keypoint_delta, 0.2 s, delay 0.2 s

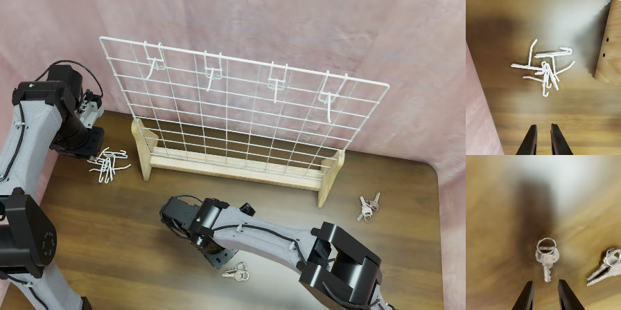R -33 917 157, 1 100 -1, 69 -1 -72, 27. L -324 818 355, -1 100 -1, 99 0 -17, 16. Camera 947, 1 92 40, 100 -1 0

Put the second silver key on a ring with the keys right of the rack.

R501523500503499496496500502 L500500500504500499496500501
